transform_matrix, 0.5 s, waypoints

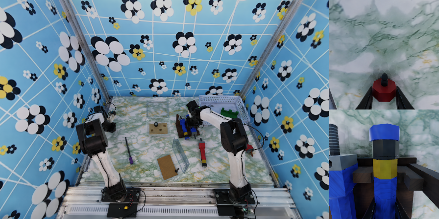R 437 -121 36, 23 4 -97, 16 -99 -1, 26. L 403 455 21, 26 -4 -97, -17 -99 0, 29. Camera -124 65 896, 64 1 -77, 1 -100 0
right matrix: 0.959 0.164 0.233 0.437 0.158 -0.986 0.044 -0.121 0.237 -0.005 -0.971 0.036; gripper: 0.026
left matrix: 0.951 -0.172 0.258 0.403 -0.167 -0.985 -0.041 0.455 0.261 -0.004 -0.965 0.021; gripper: 0.029

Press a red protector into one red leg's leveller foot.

right matrix: 0.958 0.164 0.234 0.437 0.158 -0.986 0.044 -0.121 0.238 -0.005 -0.971 0.031; gripper: 0.039
left matrix: 0.951 -0.175 0.255 0.403 -0.170 -0.985 -0.042 0.455 0.259 -0.004 -0.966 0.021; gripper: 0.000
